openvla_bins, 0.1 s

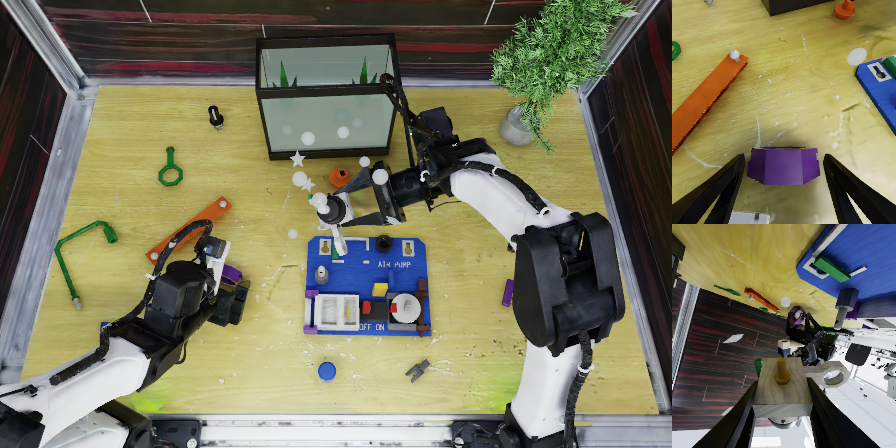R 16 -27 793, -92 30 27, 28 95 -9, 48. L -202 101 861, 23 -31 92, 94 30 -13, 79. Camera 857, 1 -42 -91

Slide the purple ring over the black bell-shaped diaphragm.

128 128 128 128 128 128 100 128 128 128 128 129 129 224
